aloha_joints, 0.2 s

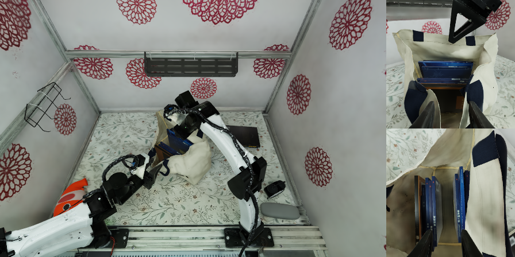R joints 35 113 126 -74 -7 -14, 366 -17 263, 34 37 -86, 78 -63 3, 35. L joints -51 48 22 14 -15 -3, 235 85 219, 80 -57 -17, -58 -82 -1, 43. Camera -127 -68 881, 64 -1 -77, -1 -100 0
[-0.886, 0.832, 0.391, 0.252, -0.265, -0.051, 0.48, 0.614, 1.975, 2.200, -1.286, -0.129, -0.248, 0.38]

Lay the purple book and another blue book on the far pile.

[-0.886, 0.832, 0.391, 0.252, -0.265, -0.051, 0.00, 0.647, 2.030, 2.243, -1.326, -0.156, -0.195, 0.37]
